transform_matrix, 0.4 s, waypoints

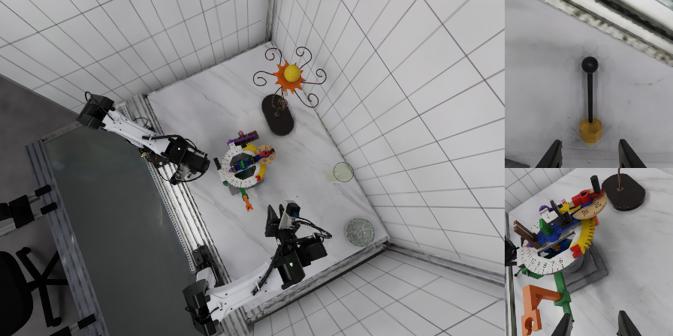R 361 -194 234, 19 81 -56, 85 -42 -32, 38. L 145 127 39, 0 0 -100, -42 91 -1, 46. Camera 297 -149 976, 8 16 -98, 89 -45 0
right matrix: 0.494 0.848 0.190 0.361 0.412 -0.421 0.808 -0.194 0.766 -0.321 -0.557 0.234; gripper: 0.038
left matrix: -0.906 -0.422 0.003 0.145 -0.422 0.906 -0.005 0.127 -0.001 -0.006 -1.000 0.039; gripper: 0.046

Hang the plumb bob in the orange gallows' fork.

right matrix: 0.494 0.849 0.189 0.361 0.413 -0.420 0.808 -0.194 0.765 -0.321 -0.558 0.234
left matrix: -0.903 -0.430 -0.002 0.144 -0.430 0.903 0.007 0.128 -0.001 0.007 -1.000 0.020
